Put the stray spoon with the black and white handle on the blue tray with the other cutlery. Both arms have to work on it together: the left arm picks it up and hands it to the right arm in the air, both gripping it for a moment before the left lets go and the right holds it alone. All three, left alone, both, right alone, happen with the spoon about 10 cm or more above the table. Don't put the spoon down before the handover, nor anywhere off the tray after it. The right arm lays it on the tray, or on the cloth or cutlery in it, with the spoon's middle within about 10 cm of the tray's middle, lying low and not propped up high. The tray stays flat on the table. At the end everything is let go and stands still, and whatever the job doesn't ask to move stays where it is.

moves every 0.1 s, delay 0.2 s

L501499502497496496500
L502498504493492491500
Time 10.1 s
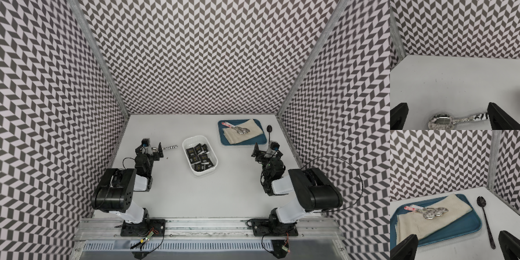C551 R597686375516508598598508484092 L438689378496514599600500504092

L504496509488485483500
L505492514484478477500
L505501515477471471500
L502514511470466467500
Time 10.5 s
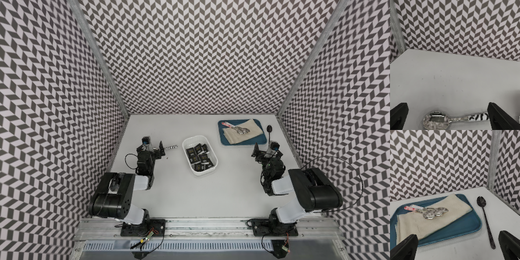C551 R597686375516508598598508484092 L442684383488523597598485515092

L499528505465463465460
L497537500462462465460
L498548494459462465465
L500549489459463465486
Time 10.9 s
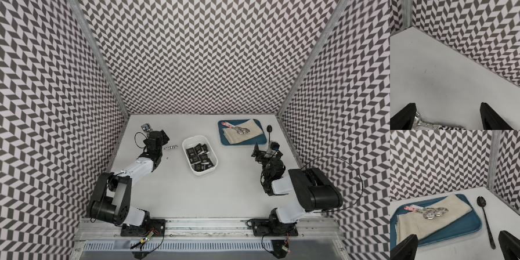C551 R597686375516508598598508484092 L446683392475552582577460549050

L501546484461463465493
L502543481462463464500
L502541478462463463500
L503539477462463462500
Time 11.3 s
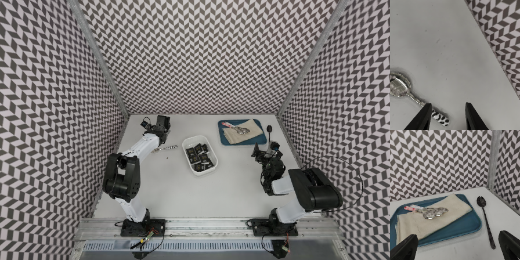C551 R597686375516508598598508484092 L448691396477579556546458578040

L505536475464466464500
L507532474466470467500
L508526473470475472500
L509519476474479476500
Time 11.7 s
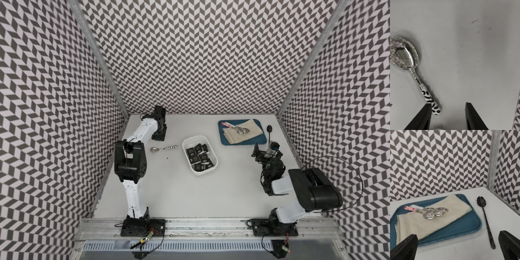C551 R597686375516508598598508484092 L447700397495596527503474596040

L509514477479484482500
L508510480483488486500
L506507482486492490500
L503506486489494493500
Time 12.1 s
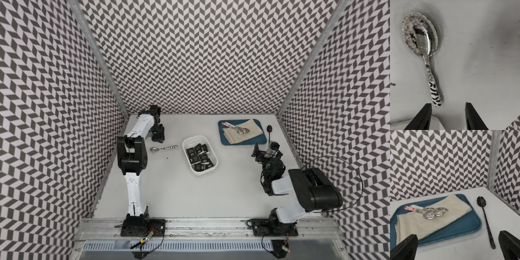C551 R597686375516508598598508484092 L448704394511599511483491598040

L501505488491496496500
L500505488492497498500
L500505489492498499500
L500505490493498499500
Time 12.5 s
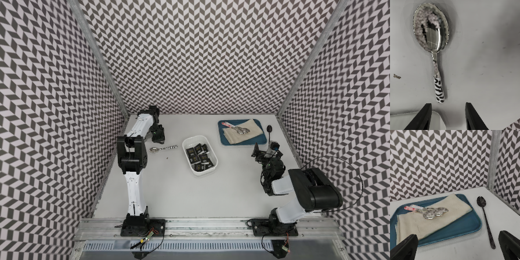C551 R597686375516508598598508484092 L449704393516598508480495598040

L500505491494498499500
L499503492495499499500
L499502495
L499501497
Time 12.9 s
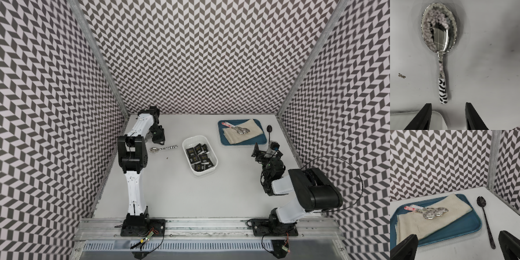C551 R597686375516508598598508484092 L449705391517599504478500598040

hold
hold
hold
L503505500
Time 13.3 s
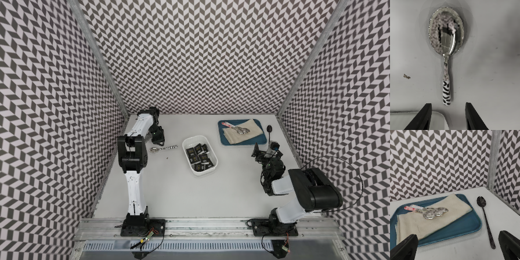C551 R597686375516508598598508484092 L449705391517599502478502597040

L506511500
L510522499
L512531498
L512531500
L513527504503501500500
L510520507504501500500
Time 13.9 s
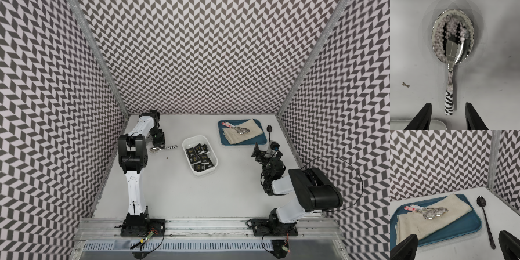C551 R597686375516508598598508484092 L450713388517599499477505597040

L507516506503501500500
L506512504
L505510502
L505508501
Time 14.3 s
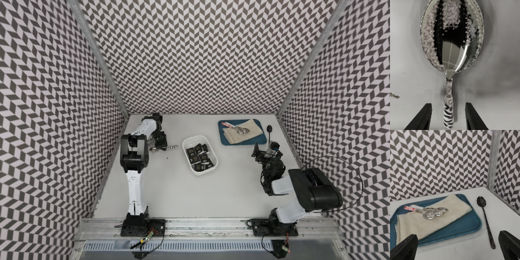C551 R597686375516508598598508484092 L451717390517599502477502597040

L505507499
L505506499
L505506499
L505506499
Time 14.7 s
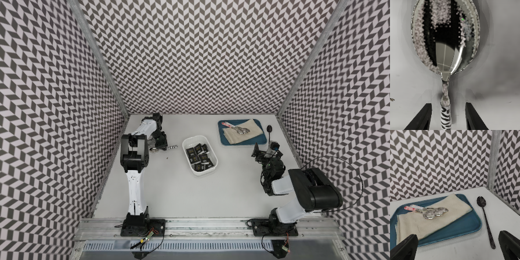C551 R597686375516508598598508484092 L451717390517599502477501597040

L505505499
L503503499
hold
hold
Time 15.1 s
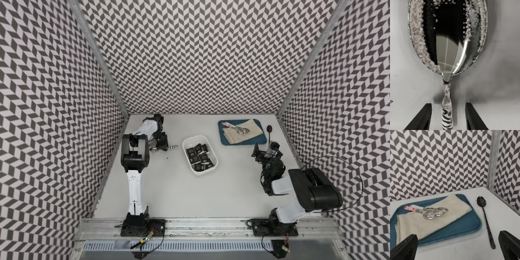C551 R597686375516508598598508484092 L453719390517599502478502598040

hold
hold
L499500500500500501460
L499500500500500501460
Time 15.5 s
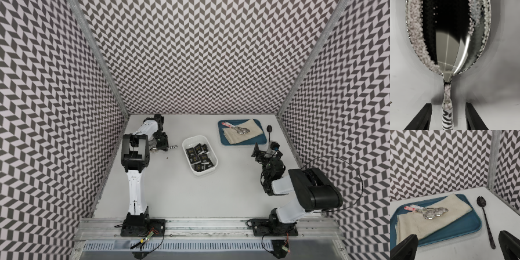C551 R597686375516508598598508484092 L453719390517599502478502598029

L499500500500500500482
L500499500500500500489
L500500500500500500489
L500499500500500500489
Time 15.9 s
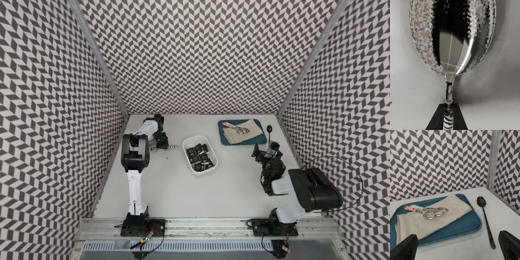C551 R597686375516509598598507484092 L453719390517599502478502598012

R494495492498496499500 L501488499
R488491484496492498500 L501477499
R474483471492486496500 L507456494500505500490
R461481464488480494500 L513437491502511500490
R444491457481474491460 L527424477502521500490
R435507453473470488460 L537418463502529500490
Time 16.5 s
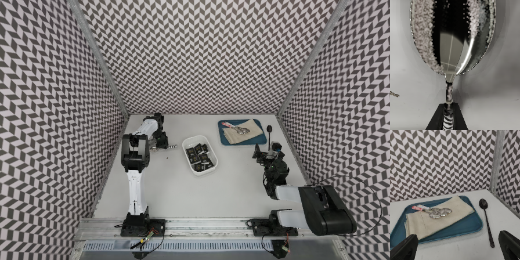C551 R591675368506505600600506494092 L454714389517599500480504598012

R429519454467469485467 L547424449502534500490
R429520454467470484488 L552435442501536499490
R429521455469471483493 L554452437500536500490
R432521456471472483500 L554465434499536500490
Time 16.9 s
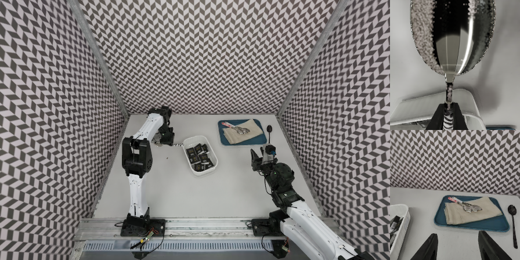C551 R564668352468524592594498533041 L472692376517599496516501599012

R434517461475474483500 L549477438499532500490
R434512466478475485500 L544482445500529500490
R432513475480476487500 L534485457502523499490
R429513481482475489500 L527487465502519499490
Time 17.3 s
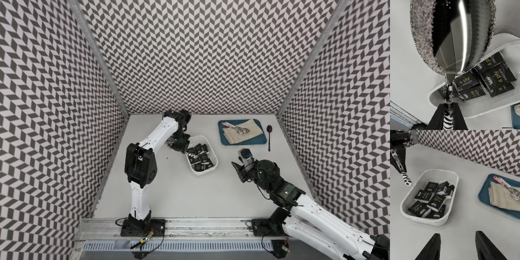C551 R539673340448553567577495563041 L491688358513598488548504587012

R433516490488482494500 L517488475502514498490
R438515496494489499500 L512488483503511498490
R450511503499495503500 L505487489503507498490
R457504512501499505500 L503486493503505498490
